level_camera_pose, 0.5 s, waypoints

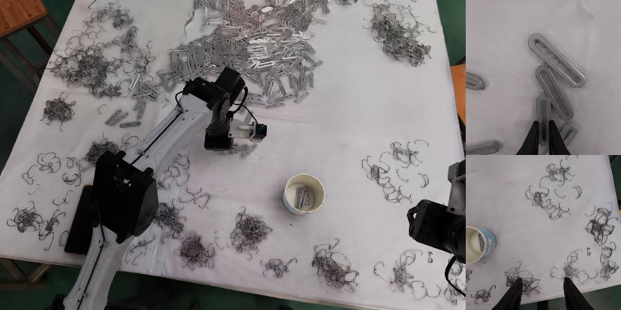R 356 541 84, 13 92 38, 94 0 -33, 45. L -10 748 318, 17 99 0, -9 2 -100, 12. Camera 761, 1 93 35, 100 -1 0
R589635271513592538594500467045 L498687329517599500491502400012

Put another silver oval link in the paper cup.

L498678329519598507490509401008
